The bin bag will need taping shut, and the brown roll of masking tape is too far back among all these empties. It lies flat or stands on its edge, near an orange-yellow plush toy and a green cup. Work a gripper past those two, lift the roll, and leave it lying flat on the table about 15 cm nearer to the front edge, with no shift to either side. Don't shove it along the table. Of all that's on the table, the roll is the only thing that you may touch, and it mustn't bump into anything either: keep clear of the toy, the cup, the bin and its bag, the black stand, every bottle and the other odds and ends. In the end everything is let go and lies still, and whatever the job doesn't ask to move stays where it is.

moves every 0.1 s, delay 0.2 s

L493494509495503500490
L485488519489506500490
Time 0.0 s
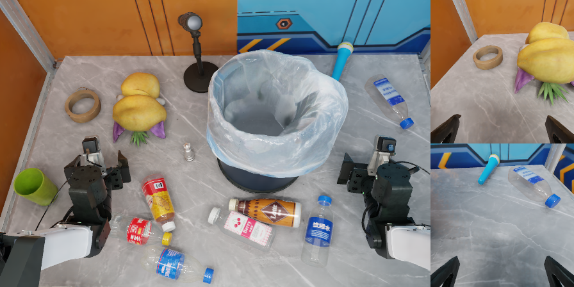C562 R579700343512545589599501486093 L413696344475536590597514521093

L477479533483511499481
L477473541480516499486
L482485540474520498479
L488503535469523497486
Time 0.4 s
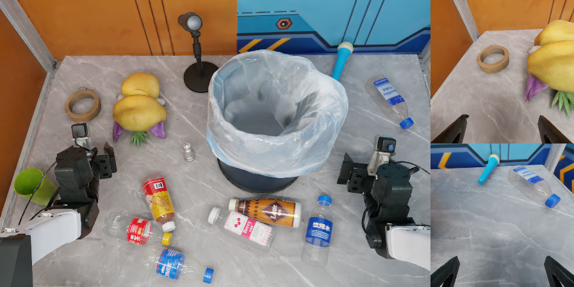C562 R579700343512545589599501486093 L405691352476544586597516519073

L494522529464524496481
L497528524463524495487
L500526521465524494486
L502523518467523494493
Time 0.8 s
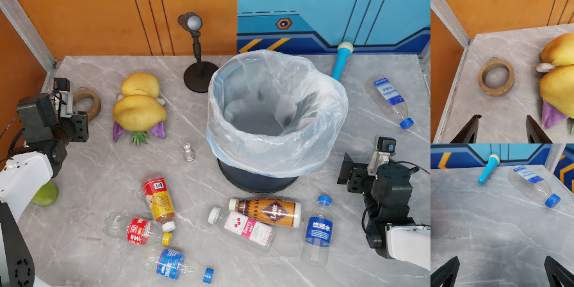C562 R579700343512545589599501486093 L397686369490563577599517500047

L506524511470521494500
L509525504472520494500
L512523497475517494500
L511520495478515494500
